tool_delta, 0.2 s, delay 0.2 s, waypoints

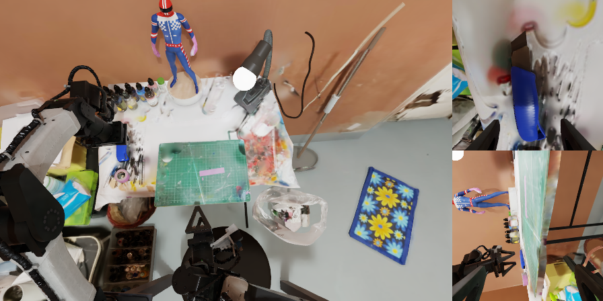R -77 690 94, -13 18 98, 3 98 -18, 93. L -357 663 330, 0 98 18, 100 -1 9, 63. Camera 712, 0 91 41, 100 0 0

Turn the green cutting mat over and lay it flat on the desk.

R511493505504508500501 L502497500501502500499
